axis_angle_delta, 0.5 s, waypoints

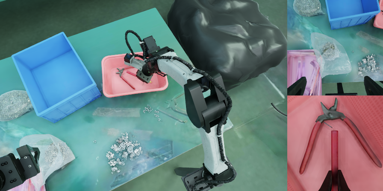R 515 -154 30, 30 32 -90, 66 -75 -4, 10. L 277 269 314, 47 -2 -88, -1 -100 2, 94. Camera 140 -11 749, 35 -15 -92, -41 -91 0

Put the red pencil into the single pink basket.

right position: -0.5 -1.2 -1.4; rotation: -0.60 0.63 -0.50 4.3; gripper: 0.0
left position: 0.0 0.0 0.0
